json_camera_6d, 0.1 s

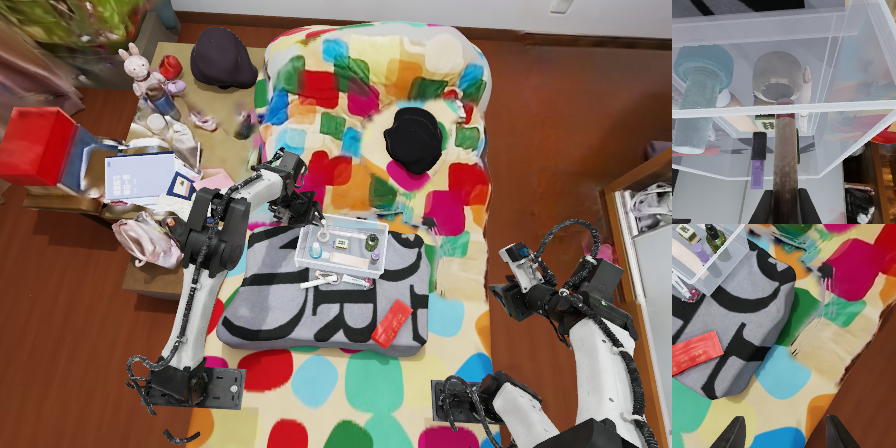R 366 133 770, -28 -13 95, 89 -41 21, 45. L -45 -3 999, 58 45 68, 22 -89 40, 14. Camera 1016, 1 -41 -91
{"right": {"position": [0.366, 0.133, 0.770], "rotation": [-0.363, -0.903, -0.229, 0.889, -0.410, 0.206], "gripper": 0.045}, "left": {"position": [-0.045, -0.003, 0.999], "rotation": [-0.784, 0.082, 0.615, 0.223, -0.887, 0.404], "gripper": 0.014}}

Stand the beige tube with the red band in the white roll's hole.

{"right": {"position": [0.366, 0.133, 0.770], "rotation": [-0.363, -0.903, -0.229, 0.889, -0.410, 0.205], "gripper": 0.046}, "left": {"position": [-0.045, 0.000, 1.002], "rotation": [-0.785, 0.088, 0.614, 0.223, -0.884, 0.412], "gripper": 0.000}}
